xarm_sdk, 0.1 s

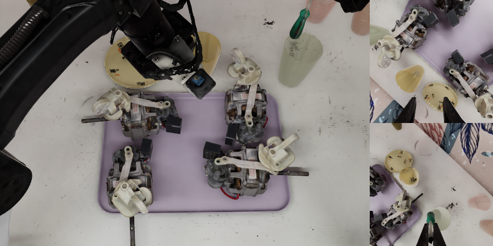R 445 -213 303, 46 45 -76, 75 -66 6, 5. L 359 12 210, 12 -31 -94, -60 73 -32, 32. Camera -2 1 728, 44 -1 -90, -1 -100 0
right.set_servo_cartesian([445.1, -212.9, 302.9, 175.4, -40.3, 51.4])
right.set_gripper_position(43)
left.set_servo_cartesian([358.8, 12.4, 210.2, -161.3, -5.6, -142.6])
left.set_gripper_position(298)

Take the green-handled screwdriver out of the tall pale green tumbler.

right.set_servo_cartesian([429.5, -180.5, 342.8, 172.5, -44.0, 45.9])
right.set_gripper_position(0)
left.set_servo_cartesian([353.9, 0.7, 213.4, -161.0, -21.9, -140.6])
left.set_gripper_position(300)
